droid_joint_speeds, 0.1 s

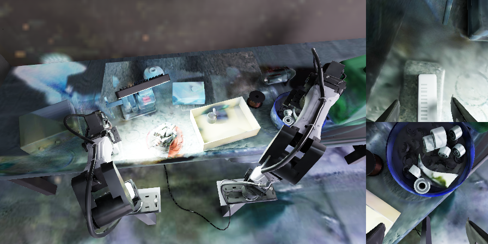R joints -43 80 78 -64 1 0, 234 -448 213, 30 -29 -91, -68 -73 0, 91. L joints 20 67 33 -21 1 1, 274 332 78, 54 20 -82, 33 -94 -1, 57. Camera -177 32 854, 54 -3 -84, -10 -100 -2

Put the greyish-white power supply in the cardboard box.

[0.00, 0.00, 0.00, 0.00, 0.00, 0.00, 0.00, 0.04, 0.20, -0.24, 0.42, 0.08, 0.03, 0.39]
